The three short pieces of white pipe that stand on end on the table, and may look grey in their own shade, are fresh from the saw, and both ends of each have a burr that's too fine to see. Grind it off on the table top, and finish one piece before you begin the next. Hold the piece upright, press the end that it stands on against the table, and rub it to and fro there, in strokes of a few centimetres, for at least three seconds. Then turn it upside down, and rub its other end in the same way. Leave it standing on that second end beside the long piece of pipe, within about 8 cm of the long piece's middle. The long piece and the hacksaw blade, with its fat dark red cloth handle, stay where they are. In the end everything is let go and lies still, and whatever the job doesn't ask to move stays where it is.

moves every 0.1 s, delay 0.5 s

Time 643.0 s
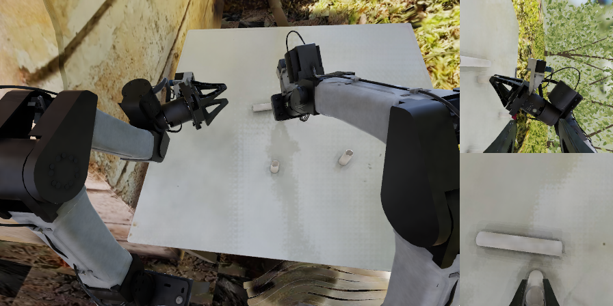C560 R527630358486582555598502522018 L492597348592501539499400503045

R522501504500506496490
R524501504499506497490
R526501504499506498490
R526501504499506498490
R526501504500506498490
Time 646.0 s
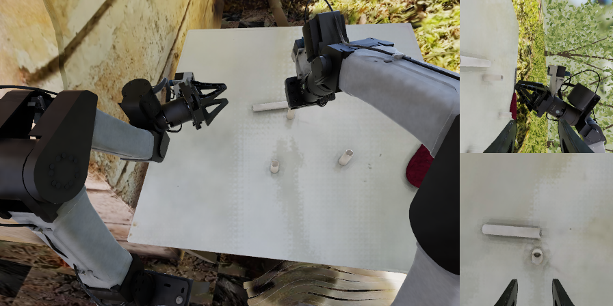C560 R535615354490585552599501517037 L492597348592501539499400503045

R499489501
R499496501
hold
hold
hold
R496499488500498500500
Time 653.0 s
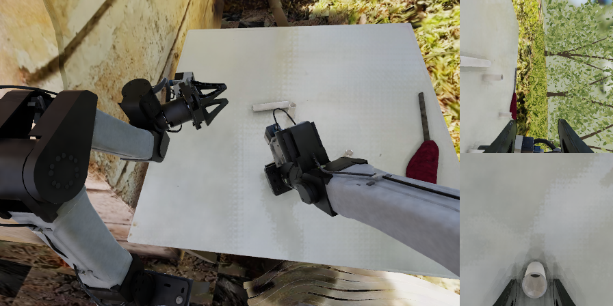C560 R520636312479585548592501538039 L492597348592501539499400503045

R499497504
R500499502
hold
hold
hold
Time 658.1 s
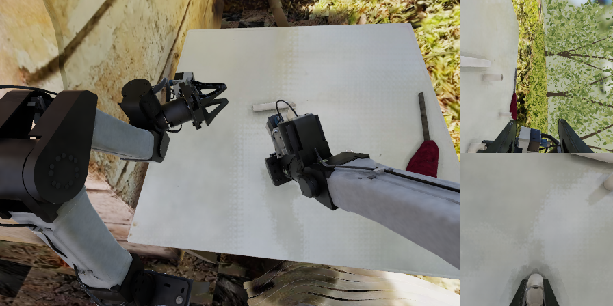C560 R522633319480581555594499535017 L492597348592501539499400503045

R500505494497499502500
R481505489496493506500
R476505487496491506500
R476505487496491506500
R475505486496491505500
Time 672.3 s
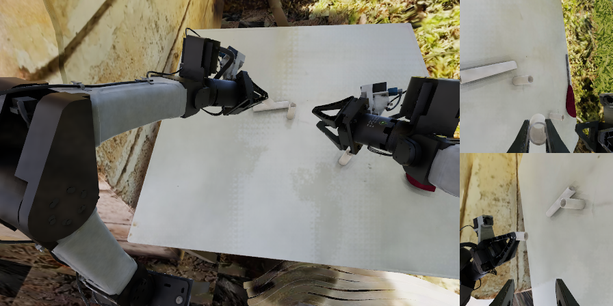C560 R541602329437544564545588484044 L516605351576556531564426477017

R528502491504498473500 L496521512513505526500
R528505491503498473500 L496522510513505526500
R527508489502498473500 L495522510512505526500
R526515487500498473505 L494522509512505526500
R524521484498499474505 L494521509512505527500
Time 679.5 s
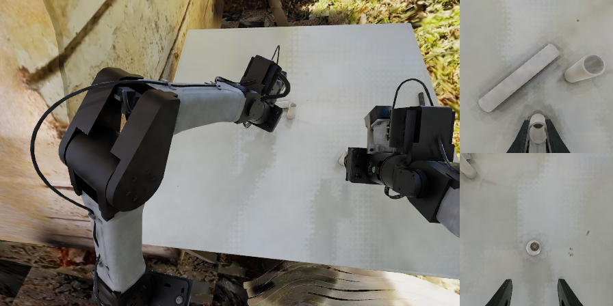C560 R563621310504582556600501491049 L520631354530583546583501444017

L510505488494505497500
L512505487495505497500
L514505486495505497500
L516505484495506497500
L519505482495507497500
L522505480495508497500
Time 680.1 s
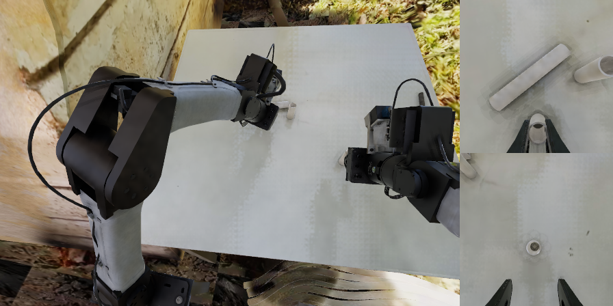C560 R563621310504582556600501491049 L518631355530584546584500445017

L523505479495508498500
L522505479495508498500
L506505491498502501500
L490505503500496504500
L487505505501495505500
L485505506500495504500
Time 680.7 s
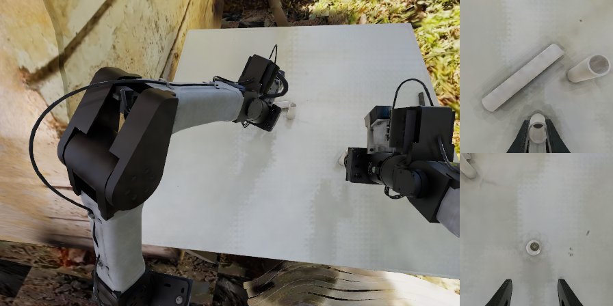C560 R563621310504582556600501491049 L521631353531584545582500443018

L483505508500495504500
L481505508500494504500
L479505510500494504500
L476505512500493504500
L473505514500492504500
L473505513500492504500
L475505512499493504500
L486501505498497501500
L496497499497500499500
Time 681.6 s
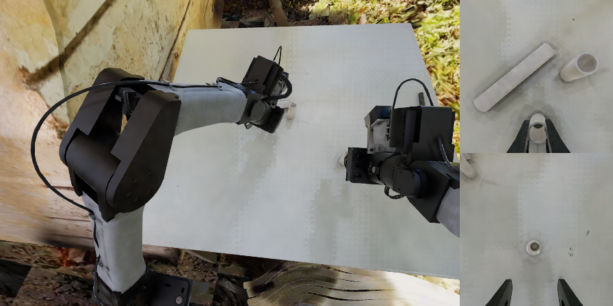C560 R563621310504582556600501491049 L520631353531584546583501444017

L496497499497500499500
L496497500
R500510511 L496496501498499499521
R501519522 L496496501498499499521
R501527524 L497485502500499498512
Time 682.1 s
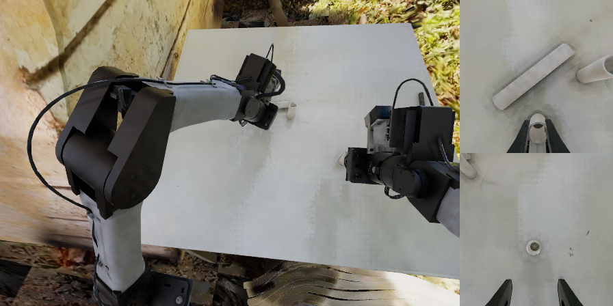C560 R563621310504582556600501491049 L517631355529584547584501446017

R501526522496500500500 L497474502
R500512519499499500490 L498461500502500497500
R500502518501500500490 L500449502504500496500
R500497516503500500494 L504438506507500494500
R500497514 L507438512509500492500
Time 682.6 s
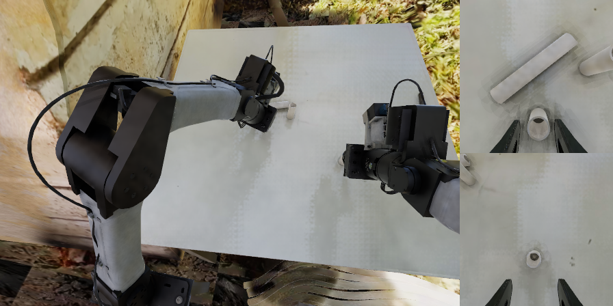C560 R564627315504582557600501491049 L516633353527586543584501446037

R500498511 L508439513510500492500
R499498510 L506445510508500493500
R499498510 L505448509508500493500
R499498509 L507448511509500493500
R499497509 L506448511509500493500
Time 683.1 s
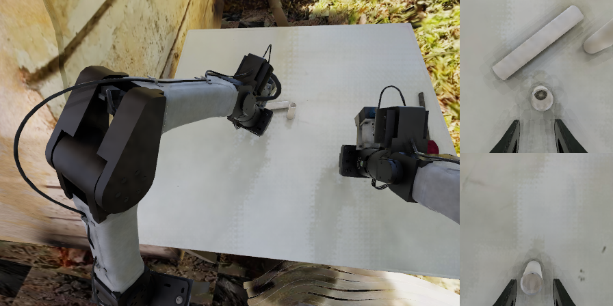C560 R564631318504583555600501491039 L512631349523590537584501447037

R499497508 L506449510509500493500
R500497506 L506449510509500493500
R500499503 L506449510508500493500
L506451511508500493500
L507454511509500493500
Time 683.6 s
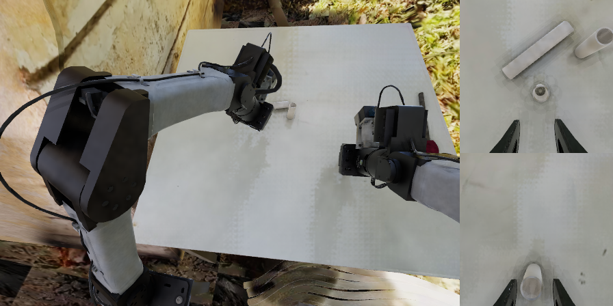C560 R564631319504583556600501492039 L512625348523590538584501447037

L507457511509500493500
L506458510508500493500
L506459510508500493500
L506459510508500493500
L506463509508500494500
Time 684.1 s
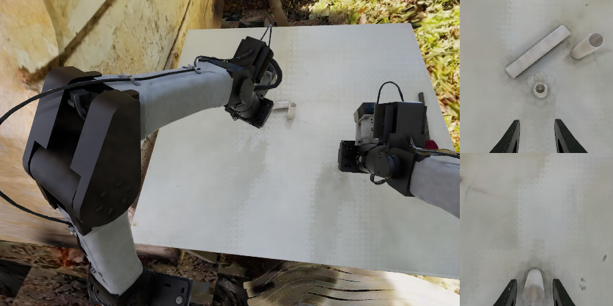C560 R564630320504583556600501492039 L512622348523590538584501447037

L504477506505500496500
L502493502
L501504500
L500506500
L500505500
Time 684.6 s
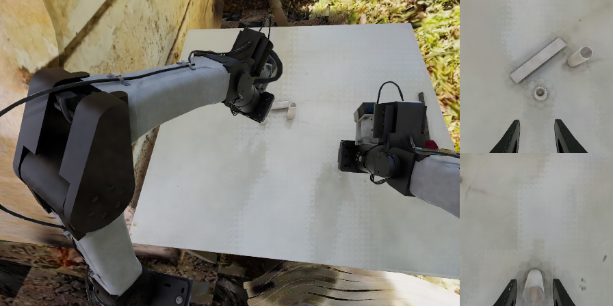C560 R564630320504582556600501492039 L513614350527586543585500447037

L500505500
L500505500
L500505500
L500505500
L500505500
L500505500
L500505500
L500505500
L500505500
L499504500
L500503500
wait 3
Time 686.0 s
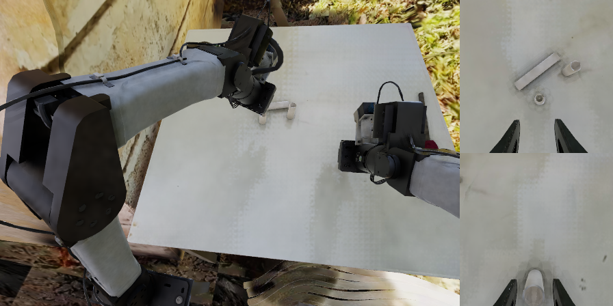C560 R564630320504582556600501492039 L514611351529585545584500446037

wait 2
R500502500
R499504500
R499504500
R500503498
R500503497
R500502498
R500502498
R500502498
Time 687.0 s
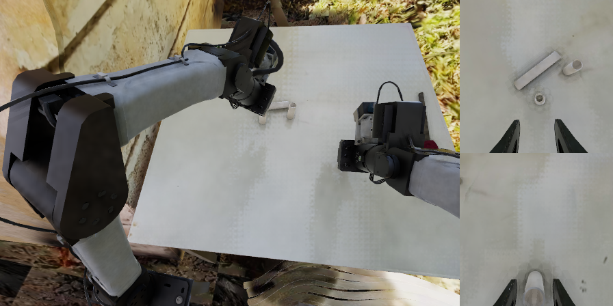C560 R564630321503582557600501492039 L514612351528585545584500446037

R500502498
R500502498
R500502498
R500502498
R501502498
R501502498
R501502498
R501502498
R501502498
R500502498
R500502498
R500502498
R500502498
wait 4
R500499500500500500472
R500499500500500500472
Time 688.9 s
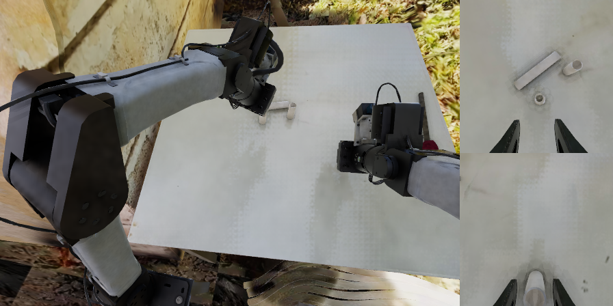C560 R564631320504582556600501492039 L514612351528585545584500446037

R500499500500500500487
R500499500500500500492
R500499500500500500492
R500499500500500500492
R507505500500502498490
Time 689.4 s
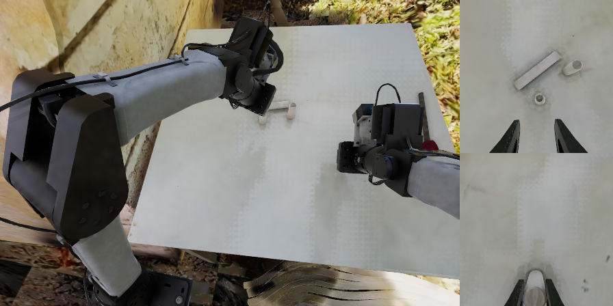C560 R564631320504583556600501492019 L514612351528585545584500446037

R513509499499504496490
R516512498499505496490
R516512495498505497490
R518512493497505498490
R518512491496505498490
R517512490496505498490
R515512490495504499490
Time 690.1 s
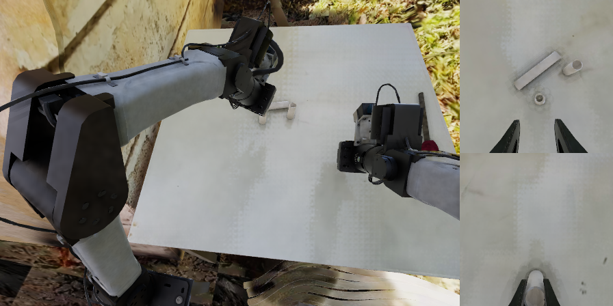C560 R565631322506581558600499490019 L514612351528585545584500446037

R516512490495505499490
R516512490495505499490
R515512490495504498490
R513512490495504498490
R511512491495503498490
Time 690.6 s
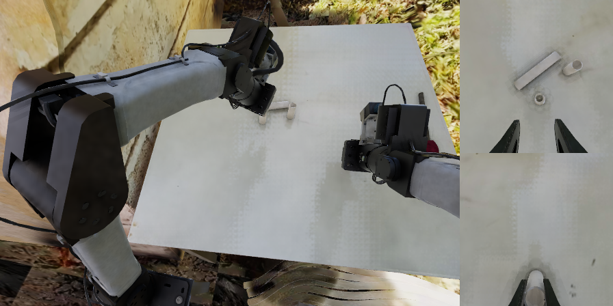C560 R569631322509580559599499486019 L514612351528585545584500446037

R510512491495503499490
R510512491495503499490
R510512491495503499490
R510512491495503499490
R509512491495503499490
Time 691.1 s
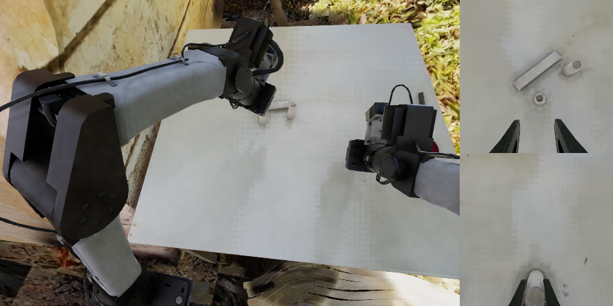C560 R571631322510580559599499484019 L514612351528585545584500446037

R509512491495503499490
R497514493496498503490
R484516495497494508490
R480516495497493507490
R478516495496492506490
R477516493495492506490
R474516493495491506490
R471516494495490505490
R468516494495489505490
R468516493495489506490
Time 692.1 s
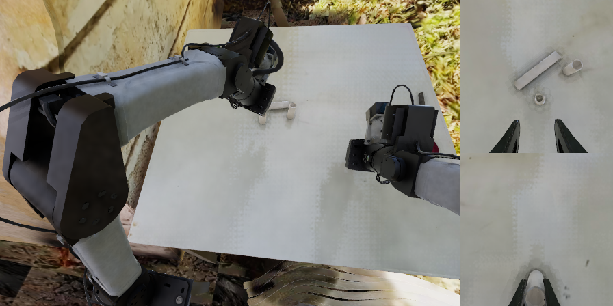C560 R570631322509580560599501485019 L514612351528585545584500446037

R469516492494490506490
R488516490494496501490
R507516488494502497490
R511516488493504497490
R512516488493504497490
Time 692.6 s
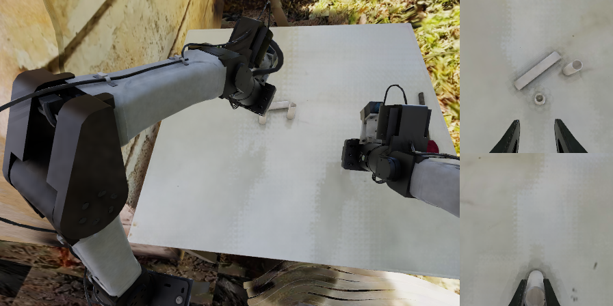C560 R567631323507579561599500488019 L514612351528585545584500446037

R515516487494505497490
R518516487494506498490
R521516486493507498490
R520516486493506498490
R520516486493506498490
R520516486493506498490
R520516485493506498490
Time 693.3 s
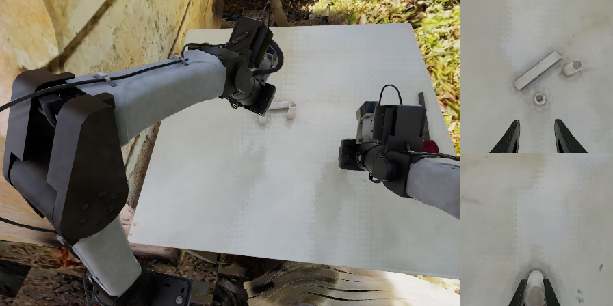C560 R567631323507579561599500488019 L514612351528585545584500446037

R501516489494500502490
R482516492495493506490
R478516492495492506490
R476516492495491506490
R474516493495491506490
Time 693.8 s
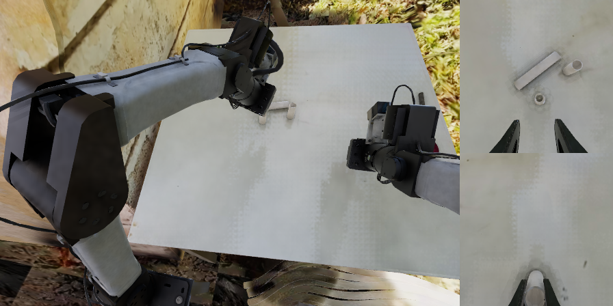C560 R572631323510579560599501483019 L514612351528585545584500446037

R470516493495490505490
R467516493495489506490
R468516492494489506490
R469516492494490506490
R468516492494490505490
R468516492494489505490
R488516490494496502490
